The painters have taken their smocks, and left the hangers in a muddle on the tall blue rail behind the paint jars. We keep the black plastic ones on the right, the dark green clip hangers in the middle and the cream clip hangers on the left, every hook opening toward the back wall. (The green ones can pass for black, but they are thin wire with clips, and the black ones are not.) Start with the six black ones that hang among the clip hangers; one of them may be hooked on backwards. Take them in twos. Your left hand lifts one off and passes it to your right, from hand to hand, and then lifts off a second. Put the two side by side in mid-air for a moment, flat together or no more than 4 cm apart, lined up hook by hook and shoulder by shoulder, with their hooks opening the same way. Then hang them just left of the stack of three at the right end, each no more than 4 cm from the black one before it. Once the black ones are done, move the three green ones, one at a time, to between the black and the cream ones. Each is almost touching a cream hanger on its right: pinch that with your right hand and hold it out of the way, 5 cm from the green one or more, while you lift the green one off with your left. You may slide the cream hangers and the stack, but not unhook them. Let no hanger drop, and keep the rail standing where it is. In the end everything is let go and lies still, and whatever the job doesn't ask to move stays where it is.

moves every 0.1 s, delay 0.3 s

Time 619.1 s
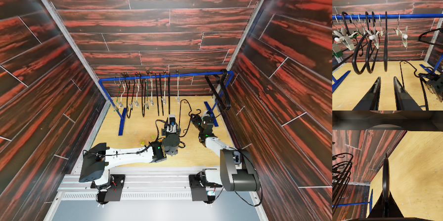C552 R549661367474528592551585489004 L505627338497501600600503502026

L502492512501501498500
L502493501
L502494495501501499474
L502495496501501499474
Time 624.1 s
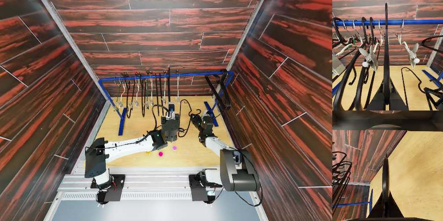C552 R549661367474528592551585489004 L504619350497501600600502503004

hold
L500498500
L500498500
L499495499
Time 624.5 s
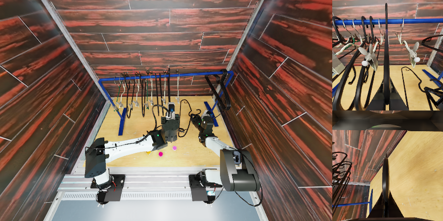C552 R549661367474528592551585489004 L504619350497502600600502503004

L499493499
L499493497
L498492495
L497491485501499498497
L495490476502498497497
L493490467502498497497
L491487463502498496497
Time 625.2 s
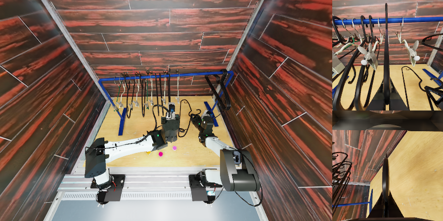C552 R549661367474528592551585489004 L505620349497502600600503503004

L492496463502498496497
L495505466502498494497
L494523481503499492497
L493536494503500489497
